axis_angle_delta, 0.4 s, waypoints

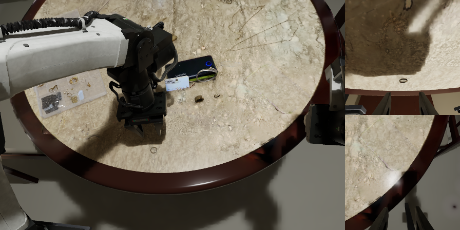R 278 -249 109, 53 0 -85, 1 -100 1, 35. L 254 99 48, -29 -11 -95, 17 -98 6, 36. Camera 42 -13 568, 44 11 -89, 10 -99 -7

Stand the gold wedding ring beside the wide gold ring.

right position: -1.3 -1.5 1.6; rotation: -0.07 0.98 -0.17 2.5; gripper: 3.7
left position: -2.5 -0.3 -0.4; rotation: 0.30 0.95 0.01 8.4; gripper: 3.5
